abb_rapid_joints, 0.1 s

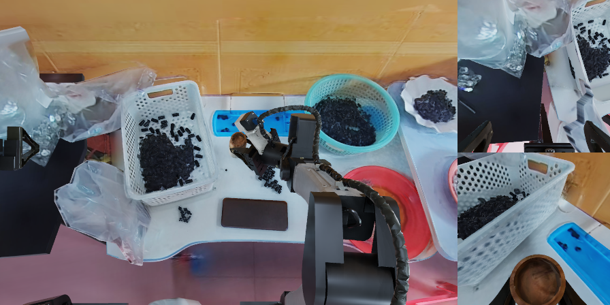R joints -4 99 46 6 -50 -37, 392 -130 85, 50 73 -47, 82 -58 -3, 42. L joints 12 77 98 -84 5 12, 273 272 297, 45 0 -89, -2 -100 -1, 93. Camera 40 -101 728, 46 0 -89, -1 -100 0
T_ROB_R: MoveAbsJ [-4.0,99.1,46.5,6.0,-50.0,-37.0], vmax, fine, tool0;
T_ROB_R: g_MoveTo 41.6;
T_ROB_L: MoveAbsJ [12.1,77.0,97.7,-84.4,5.1,11.9], vmax, fine, tool0;
T_ROB_L: g_MoveTo 93.2;

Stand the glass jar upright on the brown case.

T_ROB_R: MoveAbsJ [-7.3,89.2,37.9,1.0,-55.1,-43.3], vmax, fine, tool0;
T_ROB_R: g_MoveTo 0.0;
